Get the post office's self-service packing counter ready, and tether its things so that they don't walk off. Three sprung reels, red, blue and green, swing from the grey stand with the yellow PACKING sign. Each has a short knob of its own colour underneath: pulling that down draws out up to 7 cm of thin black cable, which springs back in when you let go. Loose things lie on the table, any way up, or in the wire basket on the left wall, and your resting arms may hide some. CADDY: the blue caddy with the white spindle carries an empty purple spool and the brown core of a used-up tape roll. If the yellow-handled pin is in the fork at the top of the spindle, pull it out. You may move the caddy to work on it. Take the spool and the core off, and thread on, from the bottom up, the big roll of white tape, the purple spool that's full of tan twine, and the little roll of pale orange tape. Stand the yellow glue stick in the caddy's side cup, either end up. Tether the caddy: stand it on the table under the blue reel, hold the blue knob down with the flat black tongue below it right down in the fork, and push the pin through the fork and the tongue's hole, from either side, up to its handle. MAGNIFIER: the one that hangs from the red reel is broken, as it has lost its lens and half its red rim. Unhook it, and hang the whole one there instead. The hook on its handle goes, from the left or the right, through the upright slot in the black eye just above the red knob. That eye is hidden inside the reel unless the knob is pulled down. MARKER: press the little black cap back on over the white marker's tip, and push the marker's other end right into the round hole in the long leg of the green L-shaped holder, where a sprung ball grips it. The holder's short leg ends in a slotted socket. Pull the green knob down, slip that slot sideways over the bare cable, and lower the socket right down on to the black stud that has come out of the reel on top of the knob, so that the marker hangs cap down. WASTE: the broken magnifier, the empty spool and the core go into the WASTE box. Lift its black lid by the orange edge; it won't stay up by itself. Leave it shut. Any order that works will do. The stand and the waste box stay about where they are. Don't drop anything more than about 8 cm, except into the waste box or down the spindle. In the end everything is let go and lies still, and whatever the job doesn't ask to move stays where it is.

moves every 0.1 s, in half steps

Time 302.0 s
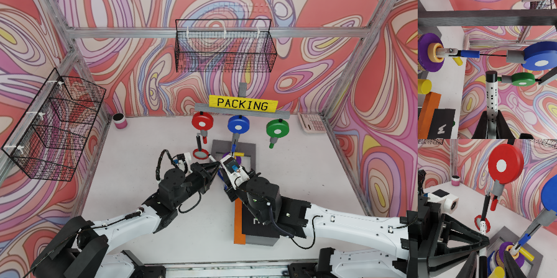C551 R515653352452522585581475553029 L511662360573510567506401509009

R507528500495504487500 L513452495515506491492
R522530487494506485500 L510454497515504491492
R538528473493510483500 L510456497514504492492
R548520460491512489500 L510464497513504495492
R555516456491514496500 L508472498510504497492
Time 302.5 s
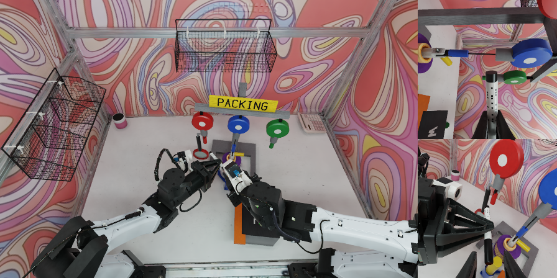C551 R518652347453525585581473552029 L512658360574504567502400503009

R564530460483522503522 L503484498506502499492
R567546465476528507522 L501496497
R575548477467540515511
R581546487462548522500
R594550498458558527500
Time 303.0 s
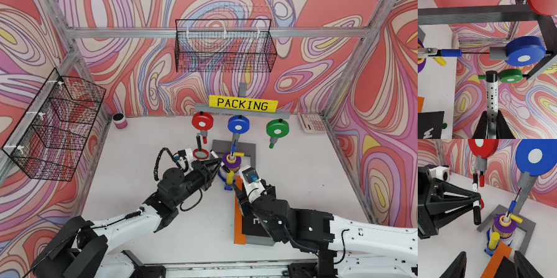C551 R527655341462532587589487544050 L513656359575502566502400501009

R603544502457562533500
R606546498457562533500
R605550494456562531500
R601556489452560528500 L500504500
R597558487449558528500 L500506500
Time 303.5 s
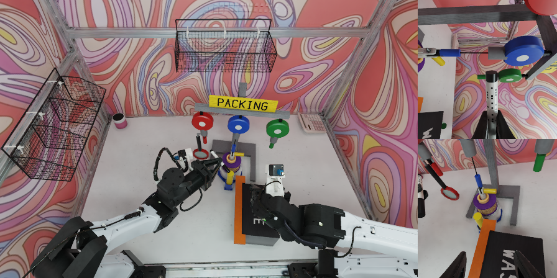C551 R543661339483551584598519508050 L513656359575502566501400501009

R595560484447554529500 L500506500
R594560479447554529500 L500506500
R592560476446552527500 L498504501
R591562474447550524500 L498504501
R592568471443548522500 L498504501
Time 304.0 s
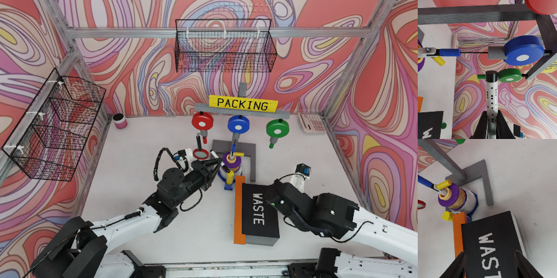C551 R558669339495571570588537469050 L513656359575502566501400501009

R592574467442546520500 L498504501
R589574466442542520500 L498504501
R584574462443538522500 L498504501
R583574463441538521500 L498504501
R578574463441536521500
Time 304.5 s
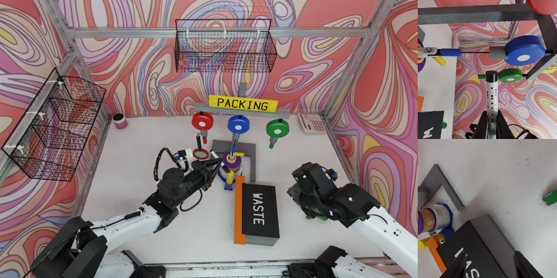C551 R576676338500587550562539432050 L513656359575502566502400501009

R573560471445536525500
R570548477450536529500
R571546474449538532500
R569542475450538534500
R566542475451540536500
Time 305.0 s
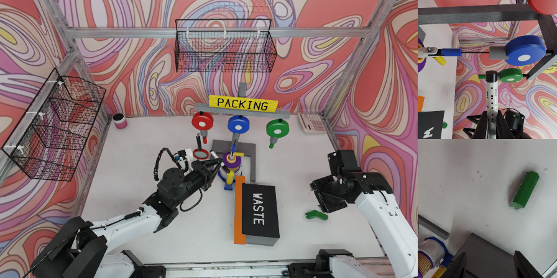C551 R595683339496596527526527407050 L513656359575502566502400501009

R564542471451540536500
R563540477457538530500
R563536484466536525500
R541546478472530519500
R522562471473526518500
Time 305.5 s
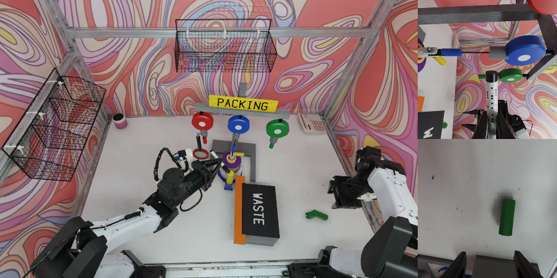C551 R611691340489599511496511401050 L513656359575502566502400501009

R490558459475512517500
R471556450474504515500
R469536456478500513500
R475524461481502511500
R479516468484502512500
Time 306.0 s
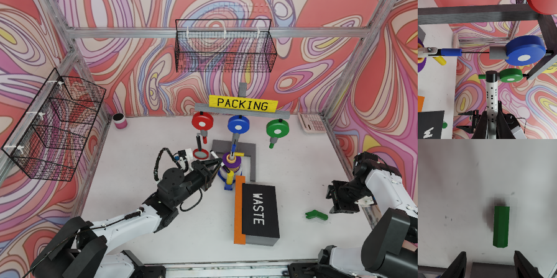C551 R610697338487599507494506400050 L513656359575502566502400501009

R480516466484502512500
R480516466483502510500
R480516466483502510500
R482514469483502510500
R485510474486502508500
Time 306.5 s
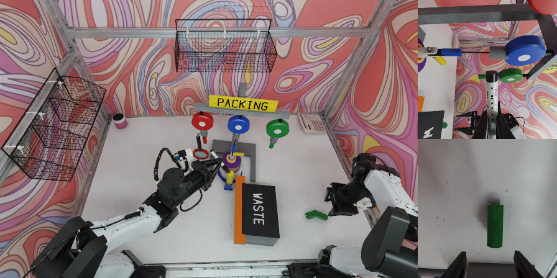C551 R609698336484599503493502400050 L513656359575502566502400501009

R490504483491500505500
R494502490
R497500495
hold
hold
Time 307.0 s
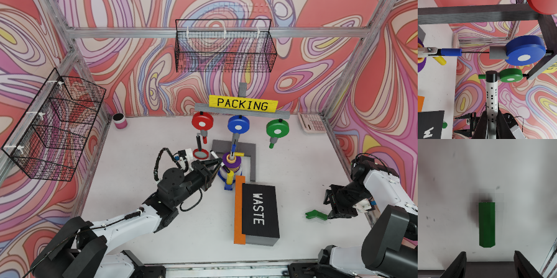C551 R608699334482598499493498400050 L513656359575502566502400501009

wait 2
R503526517506502499500
R505554532511504498500
R499570526509504499500
R496570521506502499500
R496552516506500499500
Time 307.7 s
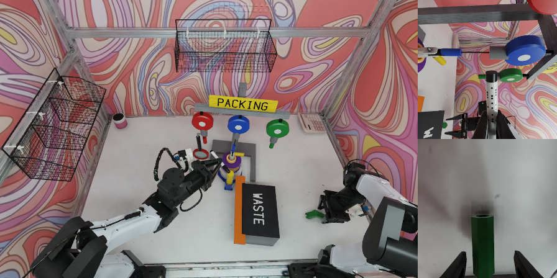C551 R606709333480598497492496400050 L513656359575502566502400501009

R496538514504500500500
R502522515
R504512514
R505504513
R505504513
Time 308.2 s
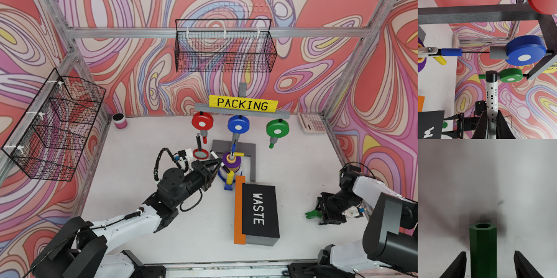C551 R605713334480598498493497400050 L513656359575502566502400501009

R504502511503502498460
R502502508502500499460
R503502505502500499469
R502502503502500499478
R502502503502500499478
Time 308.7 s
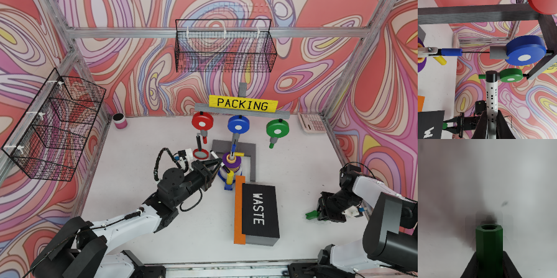C551 R605713334480598499492497400023 L513656359575502566502400501009

R502502503502500499478
R499460494497500499490
R494420485492500502490
R497402495497500499490
R502402503503500498490
R498438492
